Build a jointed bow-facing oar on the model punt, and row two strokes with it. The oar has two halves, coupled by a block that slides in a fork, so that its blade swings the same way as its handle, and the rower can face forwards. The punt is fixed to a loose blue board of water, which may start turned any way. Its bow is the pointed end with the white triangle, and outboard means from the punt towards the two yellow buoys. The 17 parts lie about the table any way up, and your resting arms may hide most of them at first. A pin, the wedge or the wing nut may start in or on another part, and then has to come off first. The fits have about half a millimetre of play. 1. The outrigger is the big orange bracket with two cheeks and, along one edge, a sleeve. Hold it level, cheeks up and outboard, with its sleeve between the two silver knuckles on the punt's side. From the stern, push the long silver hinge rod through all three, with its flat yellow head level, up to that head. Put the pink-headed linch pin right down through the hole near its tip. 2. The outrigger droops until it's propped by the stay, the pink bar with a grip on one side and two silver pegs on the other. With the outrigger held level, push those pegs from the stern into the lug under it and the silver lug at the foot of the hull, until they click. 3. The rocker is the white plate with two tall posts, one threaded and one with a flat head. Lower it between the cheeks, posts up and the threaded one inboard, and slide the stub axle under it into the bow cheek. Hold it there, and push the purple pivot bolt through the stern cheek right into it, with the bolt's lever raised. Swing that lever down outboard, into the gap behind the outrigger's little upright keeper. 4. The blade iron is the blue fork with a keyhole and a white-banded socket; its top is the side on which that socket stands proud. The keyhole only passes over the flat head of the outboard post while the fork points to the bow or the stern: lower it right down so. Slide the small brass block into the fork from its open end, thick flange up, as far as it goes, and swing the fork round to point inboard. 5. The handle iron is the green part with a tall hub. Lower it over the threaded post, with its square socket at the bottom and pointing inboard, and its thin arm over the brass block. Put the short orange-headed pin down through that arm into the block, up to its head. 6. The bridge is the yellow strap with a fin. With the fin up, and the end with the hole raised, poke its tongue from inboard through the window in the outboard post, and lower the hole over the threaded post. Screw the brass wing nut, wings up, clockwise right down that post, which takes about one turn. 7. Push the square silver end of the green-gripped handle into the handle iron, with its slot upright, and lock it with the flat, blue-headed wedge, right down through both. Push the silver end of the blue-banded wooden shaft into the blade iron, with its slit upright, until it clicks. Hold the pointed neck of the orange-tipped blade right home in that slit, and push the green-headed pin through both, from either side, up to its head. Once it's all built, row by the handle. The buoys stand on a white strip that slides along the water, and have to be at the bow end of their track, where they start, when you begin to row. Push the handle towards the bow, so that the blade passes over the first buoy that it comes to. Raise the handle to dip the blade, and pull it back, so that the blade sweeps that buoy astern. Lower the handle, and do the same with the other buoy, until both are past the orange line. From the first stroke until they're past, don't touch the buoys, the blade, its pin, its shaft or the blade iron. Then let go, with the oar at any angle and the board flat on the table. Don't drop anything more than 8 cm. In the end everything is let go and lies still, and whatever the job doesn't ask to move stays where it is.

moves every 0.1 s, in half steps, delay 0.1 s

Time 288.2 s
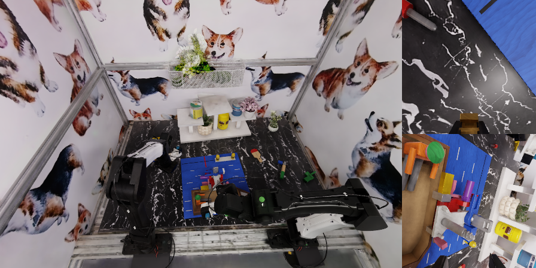C548 R514669325465567565475426562033 L457705367509599510581498442014

R512478529466530534500 L554450531539538473490
R513480527466530534500 L557446537543538473490
R511478526466530534500 L559444538545540474490
R509476525466530534500 L561444539548540473490
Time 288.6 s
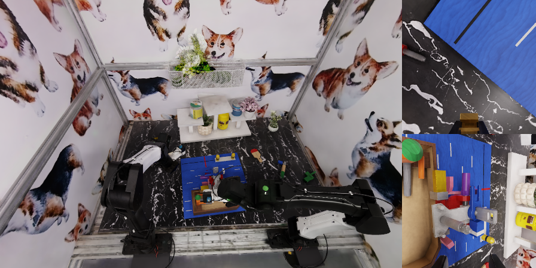C548 R517668331465572560497435576033 L462701369522595521571499429014

R510476528469530533500 L563444540550540474490
R510476528469532533500 L565442539551540475490
R511476526469532533500 L565438541553540476490
R511474526468532535500 L564434542553542476490
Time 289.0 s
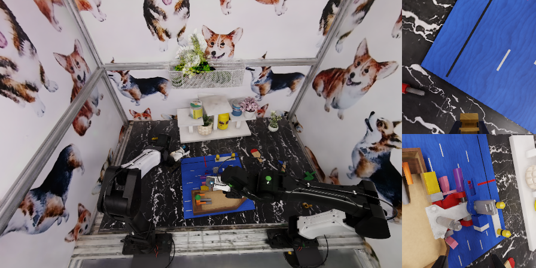C548 R519667336465576555519448583033 L469699372535588532558507419014

R511476526468532535500 L564432542554542479490
R509476525468532535500 L563430540554542479490
R508474527471532534500 L565430536556542480490
R507472526471532534500 L563428535557542478490
